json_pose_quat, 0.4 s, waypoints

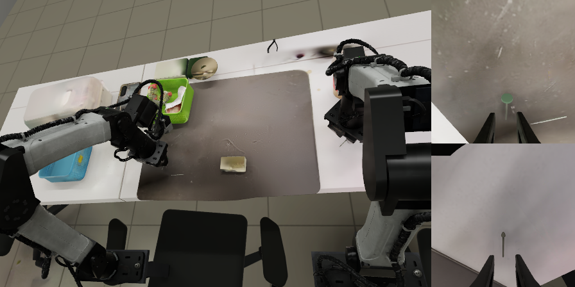R 311 -321 31, -1 0 -100, -73 -68 1, 25. L 289 193 25, 1 -1 -100, -33 -95 1, 23. Camera -27 -189 717, 44 27 -86, 4 -96 -28
{"right": {"position": [0.311, -0.321, 0.031], "rotation": [0.002, 0.917, -0.399, -0.007], "gripper": 0.025}, "left": {"position": [0.289, 0.193, 0.025], "rotation": [0.004, 0.986, -0.165, 0.006], "gripper": 0.023}}

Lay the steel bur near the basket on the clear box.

{"right": {"gripper": 0.024}, "left": {"position": [0.286, 0.195, 0.014], "rotation": [0.001, 0.986, -0.165, -0.010], "gripper": 0.024}}
